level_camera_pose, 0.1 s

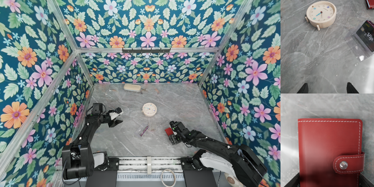R 257 893 285, -14 94 33, 91 -1 40, 75. L -155 772 381, 67 64 37, 41 9 -91, 55. Camera 911, 0 78 62, 100 0 0
R564723321486594533591499540075 L461693345567564537541509409055

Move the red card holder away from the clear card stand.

R564723322485593534591500541062 L468692338573566517521502402048
